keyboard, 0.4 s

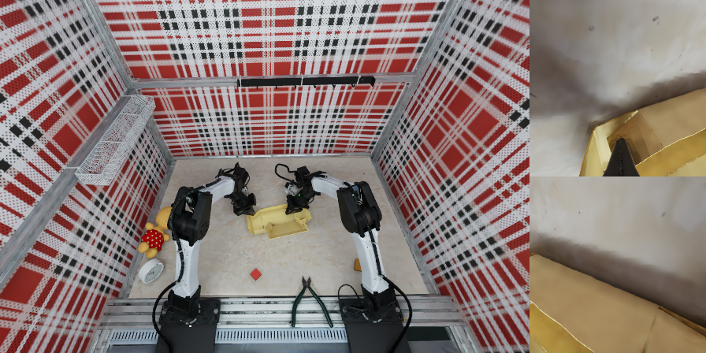R 89 869 511, -52 85 -13, 81 53 23, 0. L -70 850 495, 42 90 -6, 89 -40 20, 0. Camera 884, -2 77 64, 100 2 0

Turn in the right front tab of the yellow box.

L> d9 s4 i1
